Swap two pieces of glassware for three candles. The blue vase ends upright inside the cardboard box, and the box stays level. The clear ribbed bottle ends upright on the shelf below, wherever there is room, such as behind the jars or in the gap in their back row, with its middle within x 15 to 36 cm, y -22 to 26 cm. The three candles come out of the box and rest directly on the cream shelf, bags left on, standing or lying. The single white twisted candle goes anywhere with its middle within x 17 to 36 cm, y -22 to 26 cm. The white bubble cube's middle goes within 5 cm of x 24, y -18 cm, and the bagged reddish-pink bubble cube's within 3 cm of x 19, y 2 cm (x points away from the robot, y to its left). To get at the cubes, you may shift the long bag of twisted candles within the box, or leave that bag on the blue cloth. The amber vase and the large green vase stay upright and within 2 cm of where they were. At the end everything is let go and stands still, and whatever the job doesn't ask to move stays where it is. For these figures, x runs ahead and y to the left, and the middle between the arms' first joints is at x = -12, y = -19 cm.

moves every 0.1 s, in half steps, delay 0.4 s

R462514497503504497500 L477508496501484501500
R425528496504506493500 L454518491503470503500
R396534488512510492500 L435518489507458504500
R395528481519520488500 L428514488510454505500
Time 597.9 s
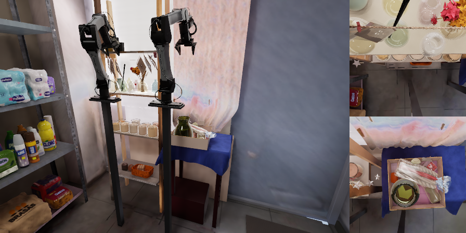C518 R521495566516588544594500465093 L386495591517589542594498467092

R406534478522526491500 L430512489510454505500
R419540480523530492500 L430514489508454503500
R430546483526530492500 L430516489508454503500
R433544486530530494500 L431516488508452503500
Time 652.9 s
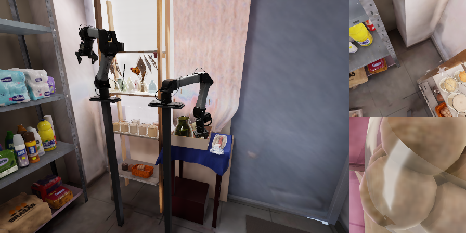C518 R553656551516598509598483514051 L335509584456579542569500572092

R494506497
R497492500
R501478504499500499500
R498468504
R496456501
R494444503
R500438503501500499500
R499436501
R496438498
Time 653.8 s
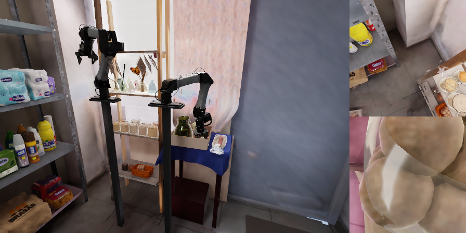C518 R553656551516598510598483514051 L335509584456579542569500572092

R497452500
R497468500
R497478500
R497480500
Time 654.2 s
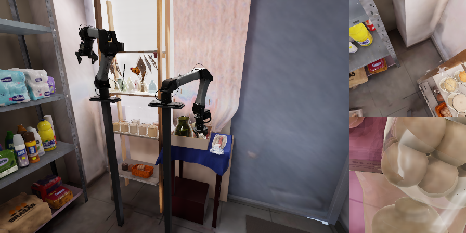C518 R551649551515598510598483514051 L335509584456579542569500572092

R500480500
R500480500
R500480500
R500480500
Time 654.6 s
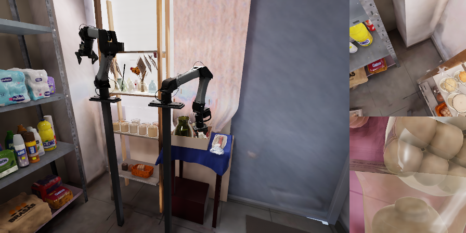C518 R551646550516598510598483514051 L335509584456579542569500572092

R500480500
R500484500
R501490501
R500496500
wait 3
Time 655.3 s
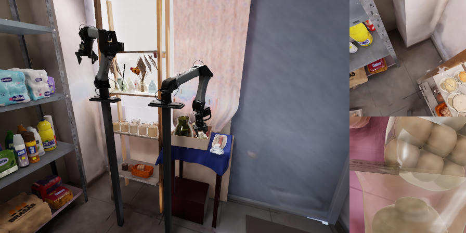C518 R551644550516598510598483514051 L335509584456579542569500572092

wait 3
R496462498499502501500
R492426497497502503500
R500388503508500503500
R506376503518498505500
R498374530532496508500
R488374549545492513500
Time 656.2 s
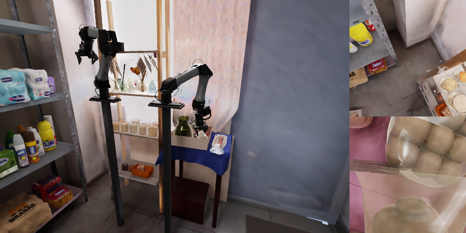C518 R550642550515598510598483514051 L335509584456579542569500572092

R462382574553488516500
R442388584556486519500
R423396588556484525500
R413398592556484527500
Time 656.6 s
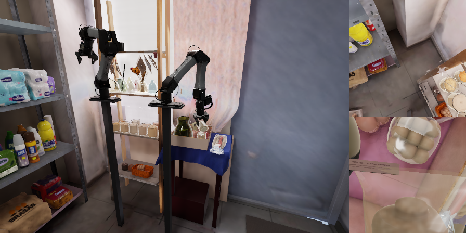C518 R550619551513598516598485512051 L335509584456579542569500572092

R406400593556482527500
R403398590556482527500
R404396587554480529500
R404394582553480533500
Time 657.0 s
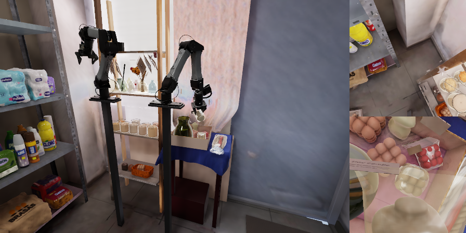C518 R545602561509592538598485513051 L335509584456579542569500572092

R402392577551478534500
R400390571548476534500
R399388564547472536500
R400388560544472536500
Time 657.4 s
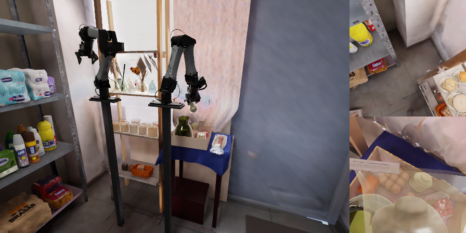C518 R531583575495577563597490520051 L335509584456579542569500572092

R405388556544468536500
R408390553541466535500
R416420548531460536500
R425448545526456536500
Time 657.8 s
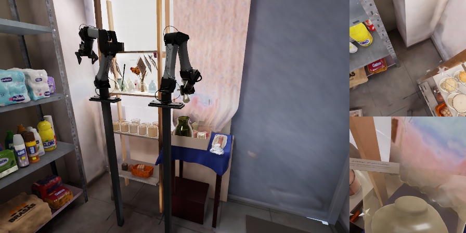C518 R517566587480558579596493529051 L335509584456579542569500572092

R433468543522452532500
R436486537517450530500
R435492527517446527500
R437492526519446526500
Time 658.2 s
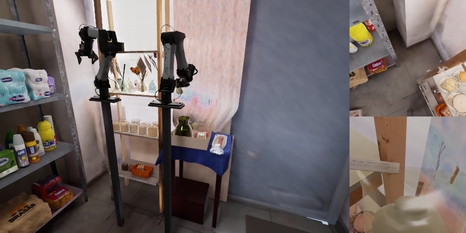C518 R505550596462536585591496542051 L335509584456579542569500572092

R438492525520444525500
R438494522518444525500
R456500508506458521500
R473508498495472518500
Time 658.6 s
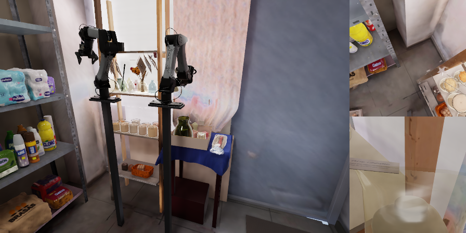C518 R496547603441521578580499561051 L335509584456579542569500572092

R489510494492484512500
R494510500496490507500
R496512501497492506500
R497512503498492504500
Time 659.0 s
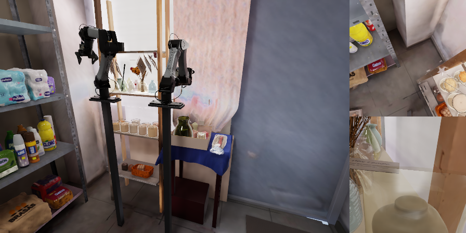C518 R489545607424507565565497576051 L335509584456579542569500572092

R497514503498492504500
R499516501497492503500
R499516501499492501500
R497512503501492501500
